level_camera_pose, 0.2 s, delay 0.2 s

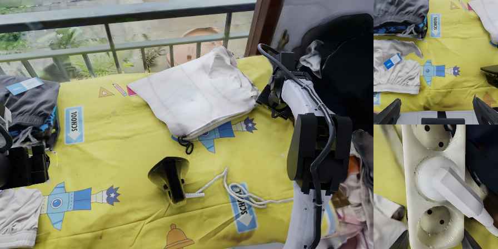R 278 831 554, 12 94 33, 82 10 -56, 62. L -314 538 229, -7 87 48, 99 -1 16, 92. Camera 854, 0 86 51, 100 0 0
R569708388512594533582510444062 L422635307493587548599499516092

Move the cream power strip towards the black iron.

R570706389512593535582510444021
